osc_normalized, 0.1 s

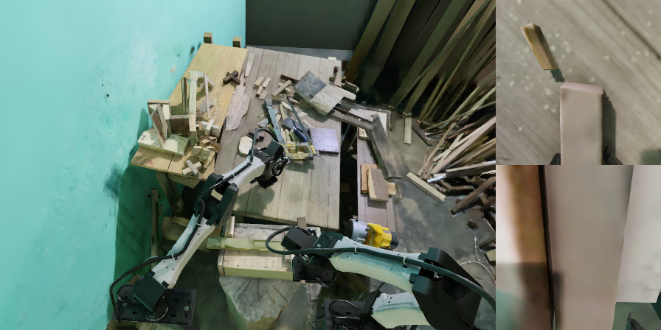R 112 -130 158, 0 1 -100, 4 -100 -1, 55. L 517 2 35, 28 -9 -96, -78 -59 -18, 23. Camera -125 42 1076, 56 3 -83, 7 -100 1

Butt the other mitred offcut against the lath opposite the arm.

[-0.001, -0.012, 0.000, -0.007, -0.005, -0.004, -0.20, 0.004, -0.001, 0.078, -0.014, -0.019, 0.003, 0.86]
